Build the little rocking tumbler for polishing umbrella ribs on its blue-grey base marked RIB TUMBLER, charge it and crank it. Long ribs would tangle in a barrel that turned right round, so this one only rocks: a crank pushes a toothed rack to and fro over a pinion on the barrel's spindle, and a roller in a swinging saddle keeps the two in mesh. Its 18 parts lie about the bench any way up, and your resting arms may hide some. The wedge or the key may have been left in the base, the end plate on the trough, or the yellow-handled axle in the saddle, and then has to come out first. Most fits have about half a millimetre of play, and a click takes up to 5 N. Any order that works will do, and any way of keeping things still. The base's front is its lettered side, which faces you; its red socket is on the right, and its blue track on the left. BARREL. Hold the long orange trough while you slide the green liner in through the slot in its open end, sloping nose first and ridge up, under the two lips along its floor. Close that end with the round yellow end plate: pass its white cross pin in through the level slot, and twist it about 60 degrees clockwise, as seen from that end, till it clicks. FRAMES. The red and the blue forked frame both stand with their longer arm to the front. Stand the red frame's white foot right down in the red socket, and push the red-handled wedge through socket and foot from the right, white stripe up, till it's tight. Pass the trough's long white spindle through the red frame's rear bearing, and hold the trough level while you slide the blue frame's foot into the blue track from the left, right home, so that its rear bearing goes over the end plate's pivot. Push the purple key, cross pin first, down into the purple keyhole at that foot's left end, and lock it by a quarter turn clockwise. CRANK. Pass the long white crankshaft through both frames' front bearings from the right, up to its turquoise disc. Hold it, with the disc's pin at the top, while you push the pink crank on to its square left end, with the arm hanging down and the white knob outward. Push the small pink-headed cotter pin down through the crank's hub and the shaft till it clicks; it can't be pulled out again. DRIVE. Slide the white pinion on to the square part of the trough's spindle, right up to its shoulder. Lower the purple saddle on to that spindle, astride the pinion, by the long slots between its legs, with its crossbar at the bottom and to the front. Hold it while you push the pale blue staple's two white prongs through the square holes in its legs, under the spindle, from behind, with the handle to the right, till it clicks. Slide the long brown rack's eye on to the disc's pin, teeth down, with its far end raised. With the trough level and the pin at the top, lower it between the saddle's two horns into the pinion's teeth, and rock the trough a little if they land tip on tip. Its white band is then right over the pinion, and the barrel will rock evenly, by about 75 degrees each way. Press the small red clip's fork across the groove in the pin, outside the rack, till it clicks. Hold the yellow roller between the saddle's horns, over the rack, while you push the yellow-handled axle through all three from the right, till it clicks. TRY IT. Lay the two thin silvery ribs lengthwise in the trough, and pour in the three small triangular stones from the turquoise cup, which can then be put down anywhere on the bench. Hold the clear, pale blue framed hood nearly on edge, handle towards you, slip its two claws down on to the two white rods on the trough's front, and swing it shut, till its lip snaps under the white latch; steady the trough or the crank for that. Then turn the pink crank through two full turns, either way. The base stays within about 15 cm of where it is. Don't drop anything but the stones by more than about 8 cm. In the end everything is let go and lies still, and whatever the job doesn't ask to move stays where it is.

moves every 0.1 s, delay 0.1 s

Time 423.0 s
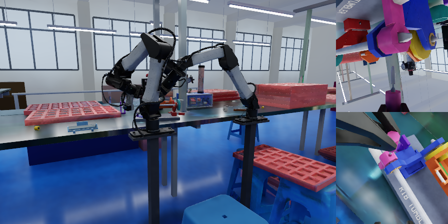C510 R482534544443570542534474590022 L464530551546540579418485555012

hold
hold
L499503501494499499490
L498506502489498497490
L497507503486498497490
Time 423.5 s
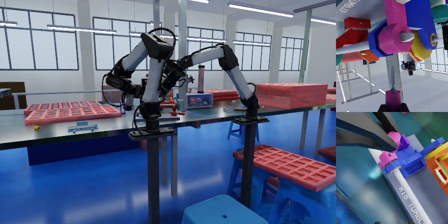C510 R482534544443570542534474590022 L465531552548540578418488556012

L493506505486498499490
L492502507488498500490
L492500507489499500490
L494501504491499501490
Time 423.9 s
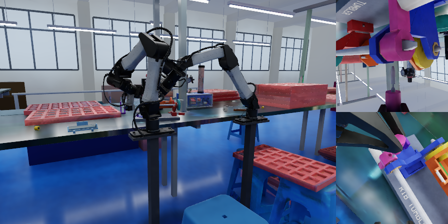C510 R482534544443570542534474590022 L464532554549545575418495557012

L494501501492499501490
L496501498494498501490
L496500498494498501490
L495500499495499502490
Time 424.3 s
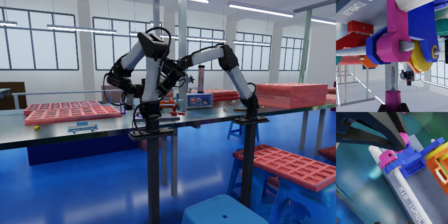C510 R482534544443570542534474590022 L464532555549547574418498556012

L495500499495499502490
L496500499496499502490
L498501499
L499502499
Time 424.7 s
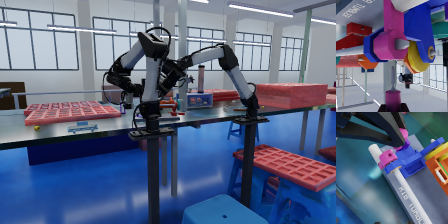C510 R482534544443570542534474590022 L463532554548550572417498556012

hold
hold
hold
hold
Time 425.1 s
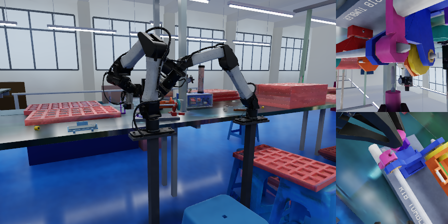C510 R482534544443570542534474590023 L463532554547551572417499556012

L500499500
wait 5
L500501500
L499502501501500501490
L499505500
L499508500
L499509500
L499511500
L499514499
L500514499500500501490
L501515498
L501515499
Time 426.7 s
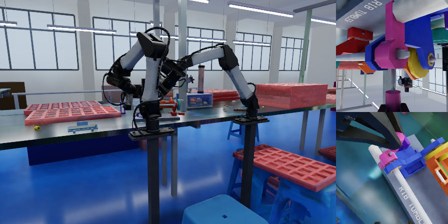C510 R482534544443570542534474590023 L463534554548551572417499556012

L501514498
L502513498500500500490
L501511498
L501511498
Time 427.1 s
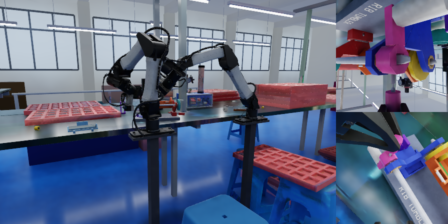C510 R482534544443570542534474590023 L463535554548551572417499556012

L501511498
L501510498
L501508499
L500505499
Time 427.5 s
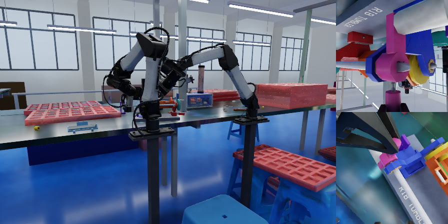C510 R482534544443570542534474590023 L463537554547551572417499556012

L500502499
hold
hold
L499502499501501500490
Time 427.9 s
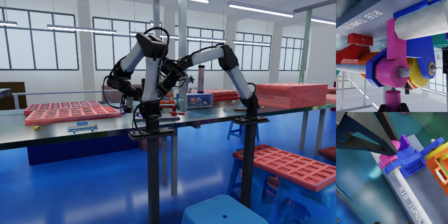C510 R482534544443570542534474590023 L463537554547551572417499556012

L499505499502501500490
L499506498
L499505498500500500490
L499507496497499501490
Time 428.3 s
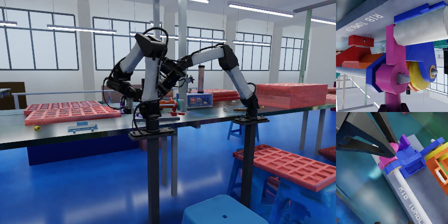C510 R482534544443570542534474590023 L463539554548550572418498557012

L499511495495499501490
L499514493493499501490
L499514493493499501490
L498518491491499502490
L498520490489498502490
L498523488488498502490
L498523488488498502490
L498526487487498503490
L499528485485498503490
L498530484484498503490
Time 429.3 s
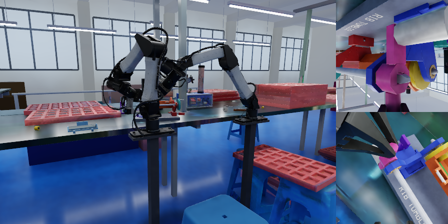C510 R482534544443570542534474590023 L463539554548550572417498556012

L498530484484498503490
L499530484484498503490
L499530485484498503490
L499530485484498503490
L498530484484498503490
L498530484484498503490
L498530485484498503490
L499530485484498503490
L499520490490499502490
L500510494495499500490
L500503498499500500490
L500496501502500499490
L499498500
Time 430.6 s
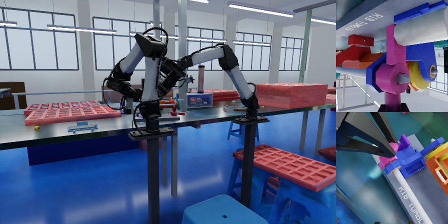C510 R482534544443570542534474590023 L463539554548550572418498557012

L499500500500500500490
L499500500500500500514
L499500499500500500514
L499499500500500500512
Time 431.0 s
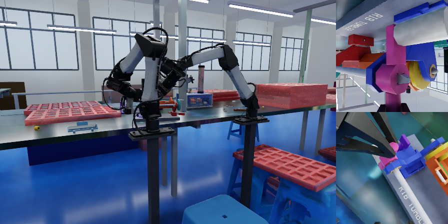C510 R482534544443570542534474590023 L463539554549550572418499557024

L499499500
L499498500
L499498500
L499498500
L500498500
L500498500
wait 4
R509497513498507499532 L499496493
R518495525497514498532 L499493487500502499500
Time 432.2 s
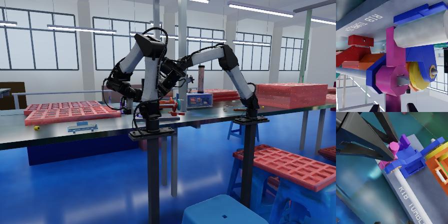C510 R483534545443571542534474590037 L463539553548550572417499556024

R519494523497514498517 L499492488
R523489533497518499500 L498490488500503500500
R525483539497522501500 L497491487
R524479538498521502500 L496492487
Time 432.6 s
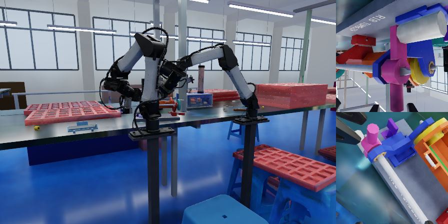C510 R489538551454576546544474586054 L461537549548550572418497557024

R526475541499523504500 L493489491500504503500
R528471542499524505500 L490485494500507507500
R525469537500521506500 L490486497500507508500
R528468539501522506500 L490488502500509511500
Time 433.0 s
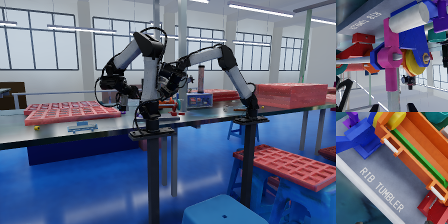C510 R496539561466578552559475576054 L456532548547551572420490559024

R530469540501524506500 L492491506500511513500
R528471535501521506500 L494493507500510512500
R531473537502522505500 L494494509500512514500
R534473539503523505500 L495497510500513515500
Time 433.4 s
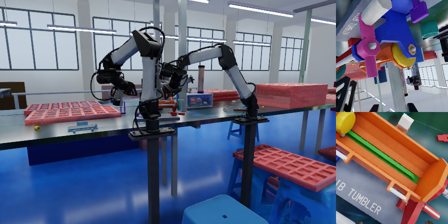C510 R502538570475578557573477564054 L452528550545556570427478565024

R532474534503520504500 L495499510500512513500
R536476536504521504500 L494500511500512514500
R540478536504523503500 L493501512500513515500
R537479531504520502500 L494501511500512514500
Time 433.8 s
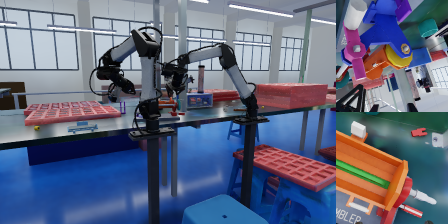C510 R509536579484578560584478549054 L449527554544561566438467572024

R539479534505521502500 L493501512501513515500
R543479535505522502500 L492502513501513516500
R539479530506519502500 L493502512501512514500
R541478532506521503500 L492503514501513515500
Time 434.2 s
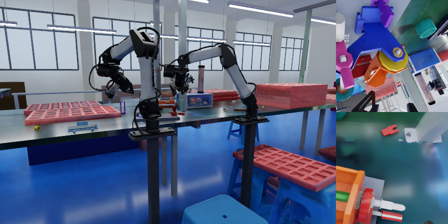C510 R517536588496578563592479532054 L446526558542565563452458577024

R542478532507522503500 L491503515502514517500
R538479528507519502500 L492503514501512515500
R542478530507520502500 L491504515502513516500
R544479531508521502500 L489504517502514517500
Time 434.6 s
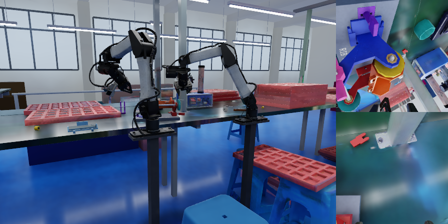C510 R525536595506577564597480514054 L444526562540569560466450580024

R540478526508518501500 L490504516502512515500
R542478528508520501500 L490504517502513516500
R544479529509521501500 L490504518502514518500
R540480525508518501500 L490503518502513516500
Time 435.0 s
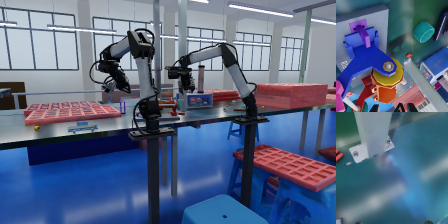C510 R533535603517575564598482495054 L441526566538573557482445582024

R544480526509519501500 L490504520503514517500
R546479526510520501500 L488504521503515518500
R540479522509517500500 L489504518502512516500
R543480524510518500500 L489504520503513517500
